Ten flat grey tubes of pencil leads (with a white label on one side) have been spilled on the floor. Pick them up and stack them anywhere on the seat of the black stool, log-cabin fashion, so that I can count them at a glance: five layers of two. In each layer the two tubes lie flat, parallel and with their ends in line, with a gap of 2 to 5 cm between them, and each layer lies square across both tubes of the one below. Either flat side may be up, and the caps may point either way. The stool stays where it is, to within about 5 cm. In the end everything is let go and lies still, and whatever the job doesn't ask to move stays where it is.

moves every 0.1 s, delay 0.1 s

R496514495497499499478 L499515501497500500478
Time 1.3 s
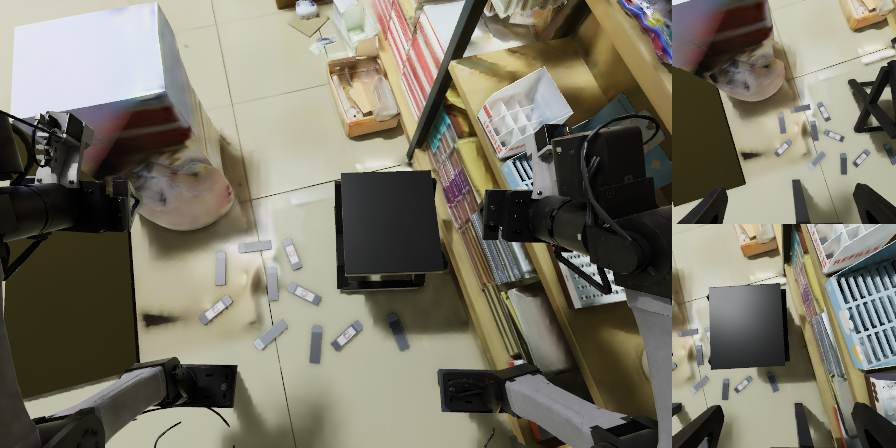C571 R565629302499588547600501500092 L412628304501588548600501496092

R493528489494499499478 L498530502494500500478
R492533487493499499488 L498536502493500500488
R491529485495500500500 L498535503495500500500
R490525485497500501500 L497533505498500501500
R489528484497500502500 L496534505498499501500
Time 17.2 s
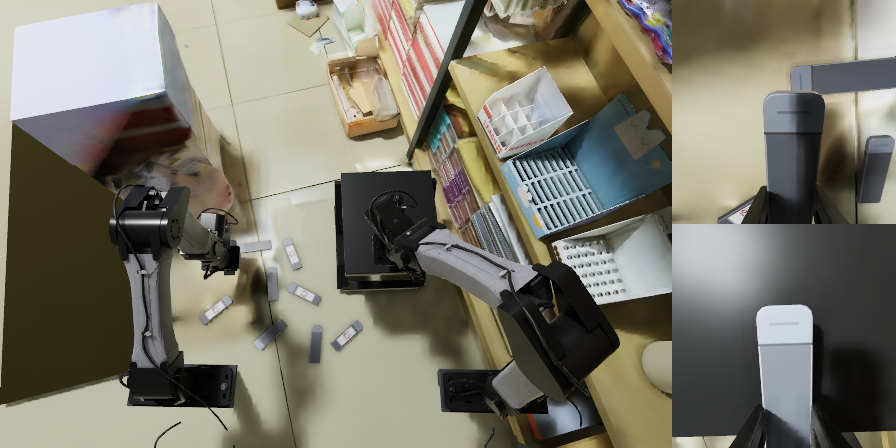C571 R531708308500597525600499504031 L420769312500599510600500506031

R495493514 L502485494495500500490
R495493512 L500486494495499500490
R495493510 L500487494495499500490
R495493509 L499488494496499500490
R495493510503500502490 L499487495496500500490
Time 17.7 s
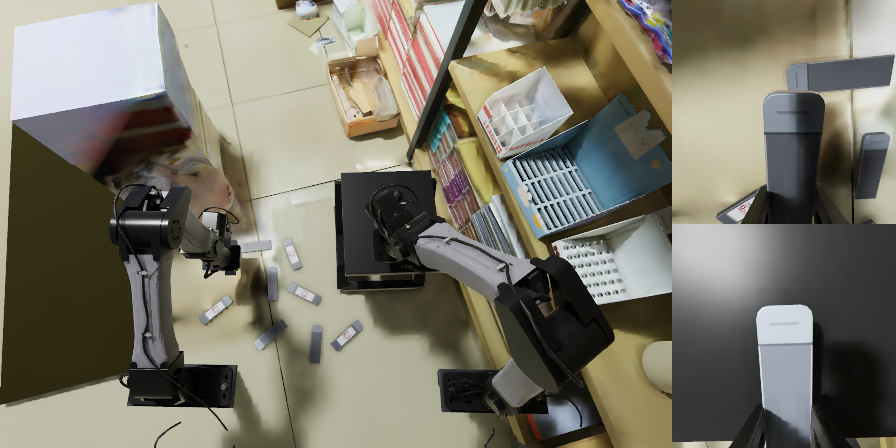C571 R531708309500597523600499504031 L421768312500600509600500506031

R495494509 L499487495496500500490
R497496506 L499490496497500500490
R498498503 L499495494496500500490
R499499502 L499500491496500500490
L499501491496500500490
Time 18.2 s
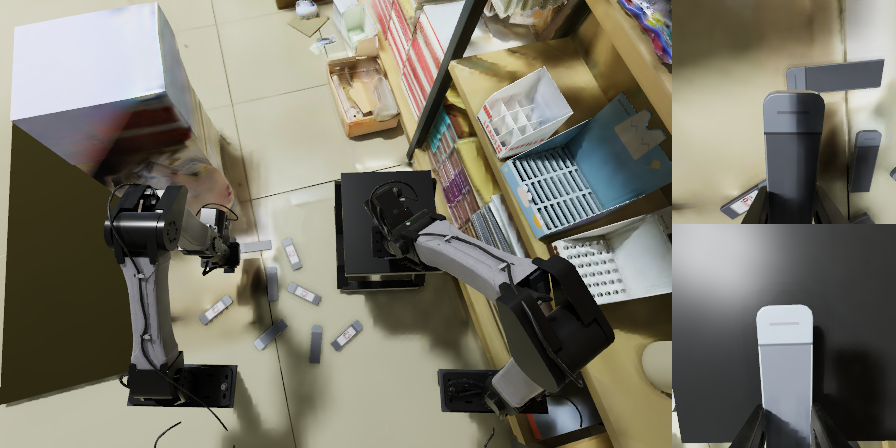C571 R530706311499597525600500504031 L421765313500600508600500506031

L499501496
hold
hold
hold
hold
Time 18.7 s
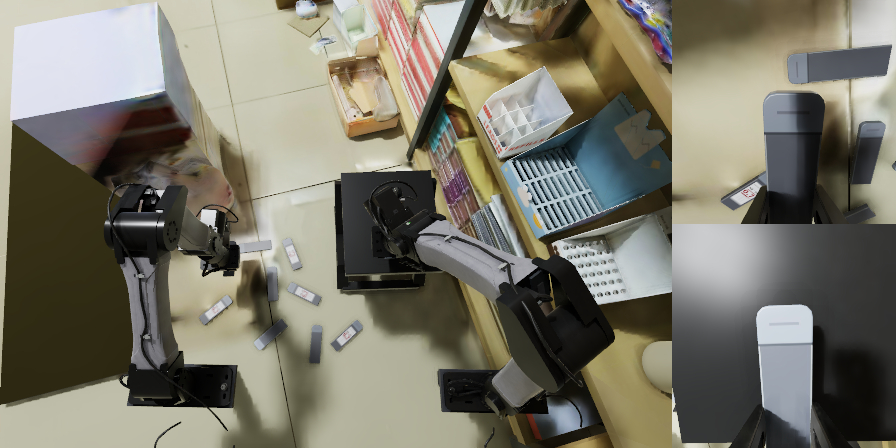C571 R530706311499597525600500504031 L420765311500600505600500506031

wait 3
R500507496
R501514491
R501518491
R501521491
R500517494
R499513496
R500509495
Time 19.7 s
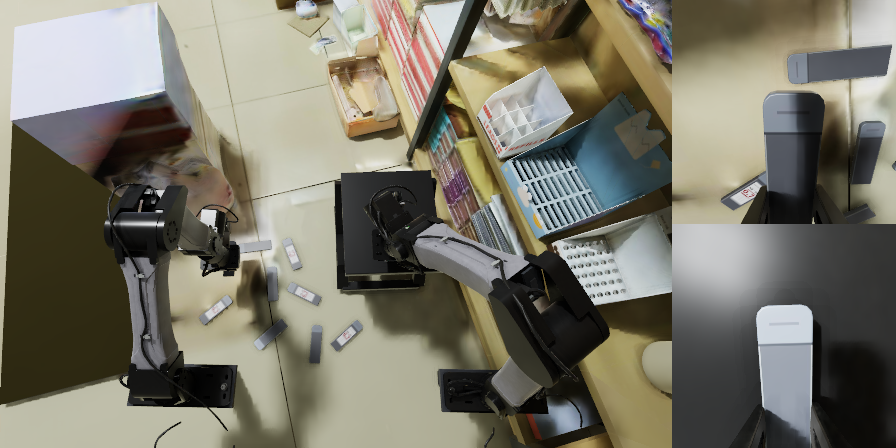C571 R531710310499597525600500504031 L420765311500600505600500506031

R501508494
R501508493
R502509493
R502509493
R501507494
